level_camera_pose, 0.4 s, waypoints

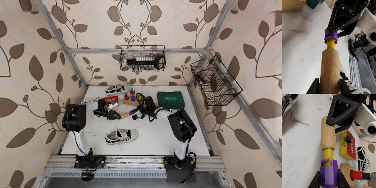R -78 799 457, -87 48 13, -30 -71 64, 27. L -183 808 429, 94 31 -12, 15 -72 -67, 30. Camera 912, -1 77 63, 100 1 0
R481700364413548513470429564027 L454702357594531488515428433030

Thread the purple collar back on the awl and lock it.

R478701363412547510470429564000 L454702357594531488515428433000
